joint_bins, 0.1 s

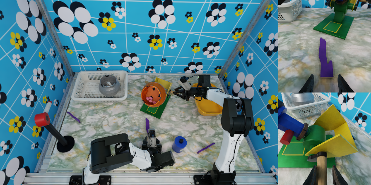R joints 0 121 84 -12 -53 -42, 500 -168 106, 38 80 -46, 90 -44 -3, 29. L joints -78 110 48 -3 -64 -64, 219 5 35, 91 1 -41, 2 -100 1, 43. Camera -126 86 876, 62 -2 -78, -1 -100 2

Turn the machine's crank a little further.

128 127 126 129 128 128 78 129 130 130 126 128 129 123
